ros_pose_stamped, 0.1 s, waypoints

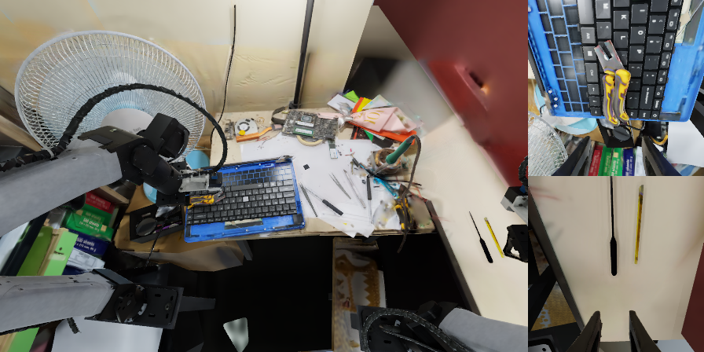R 166 -519 90, 0 -20 -98, 3 -98 20, 27. L 254 224 76, 14 -5 -99, -98 -17 -13, 47. Camera 27 -15 590, 50 8 -86, 9 -100 -4
right_pose: {position: {x: 0.1661, y: -0.5186, z: 0.0905}, orientation: {x: 0.995, y: 0.013, z: -0.001, w: 0.099}}
right_gripper: {position: 0.0271}
left_pose: {position: {x: 0.2539, y: 0.2240, z: 0.0763}, orientation: {x: -0.763, y: 0.642, z: -0.072, w: 0.027}}
left_gripper: {position: 0.0467}

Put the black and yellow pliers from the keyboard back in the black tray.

right_pose: {position: {x: 0.1656, y: -0.5193, z: 0.0905}, orientation: {x: 0.995, y: 0.016, z: 0.001, w: 0.099}}
right_gripper: {position: 0.0277}
left_pose: {position: {x: 0.2726, y: 0.2027, z: 0.0619}, orientation: {x: -0.760, y: 0.641, z: -0.088, w: 0.051}}
left_gripper: {position: 0.0481}
